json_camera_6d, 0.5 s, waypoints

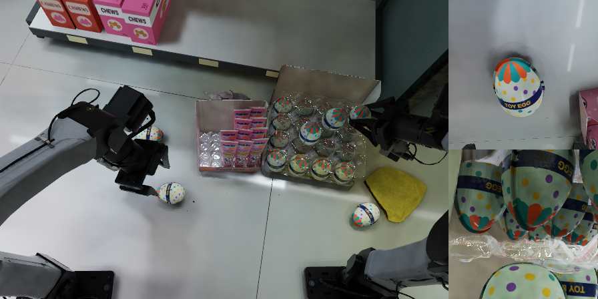R 318 -77 751, -60 -29 75, -66 71 -26, 47. L -145 65 713, 36 47 81, 30 -88 37, 66. Camera 785, 3 -39 -92
{"right": {"position": [0.318, -0.077, 0.751], "rotation": [0.453, 0.649, 0.611, -0.660, 0.705, -0.259], "gripper": 0.047}, "left": {"position": [-0.145, 0.065, 0.713], "rotation": [-0.885, -0.110, 0.452, 0.300, -0.878, 0.373], "gripper": 0.066}}

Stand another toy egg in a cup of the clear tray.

{"right": {"position": [0.312, -0.069, 0.756], "rotation": [0.408, 0.673, 0.617, -0.659, 0.684, -0.311], "gripper": 0.040}, "left": {"position": [-0.145, 0.065, 0.713], "rotation": [-0.885, -0.110, 0.452, 0.300, -0.878, 0.373], "gripper": 0.066}}
